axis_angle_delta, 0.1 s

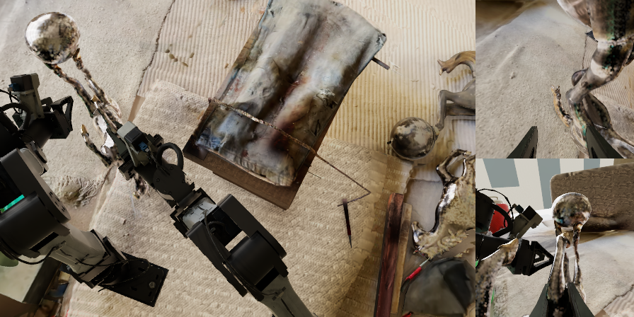R 253 304 248, 41 91 6, 91 -40 -8, 19. L 284 465 186, 85 10 -52, 27 -92 28, 49. Camera 24 -43 1229, 25 9 -96, 35 -94 0

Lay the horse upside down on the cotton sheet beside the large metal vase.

right position: 0.0 0.2 -0.2; rotation: -0.72 -0.69 0.00 1.7; gripper: 0.0
left position: 0.0 -1.0 -0.8; rotation: -0.89 -0.45 -0.05 11.1; gripper: 5.0
